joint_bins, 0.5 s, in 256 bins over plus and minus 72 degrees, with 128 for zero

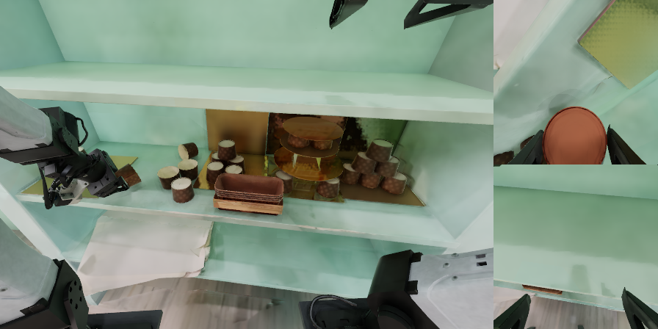R joints 47 61 105 -89 39 31, 194 -176 418, 83 -2 -55, -2 -100 2, 92. L joints 22 92 43 -7 19 -109, 362 318 49, 62 -9 -78, 66 60 45, 58. Camera -94 -4 402, 82 -6 -56, -6 -100 2

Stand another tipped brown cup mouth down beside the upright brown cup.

128 128 128 128 128 128 255 128 121 114 154 126 134 158
